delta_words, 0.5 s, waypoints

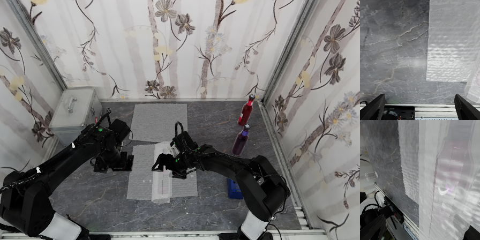R -64 801 371, -70 72 -2, 72 70 2, 90. L -241 762 360, 0 100 0, 100 0 3, 93. Camera 891, 1 78 63, 100 -1 0

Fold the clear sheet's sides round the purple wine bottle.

R left 4 down 4 away 1 tipnear 1 tipright 1 L open 1
